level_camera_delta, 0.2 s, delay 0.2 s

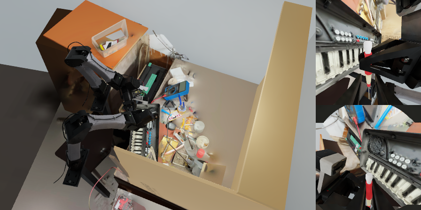R -102 1168 635, 7 71 70, 22 67 -71, 14. L -146 1169 632, 25 47 -85, -6 -86 -50, 31. Camera 1355, 0 86 52, 100 0 0

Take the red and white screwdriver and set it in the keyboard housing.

R501499500500500500494 L499496506500500500501
